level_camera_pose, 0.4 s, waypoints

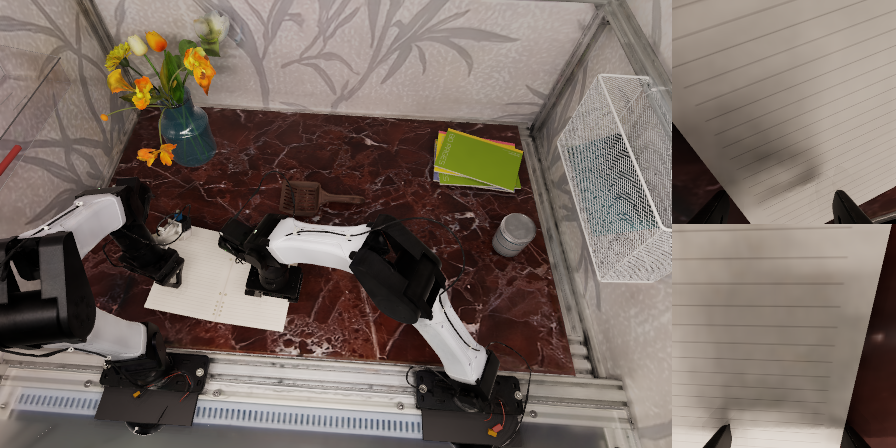R -115 845 345, -7 100 -1, 99 7 -14, 64. L -350 815 369, 8 99 -9, 90 -12 -41, 62. Camera 860, 2 85 53, 100 -2 0
R471711336493600499599507486064 L413704342508599491590488459062

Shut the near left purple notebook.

R468713337490599501598510486064 L416701341515598489589482458062
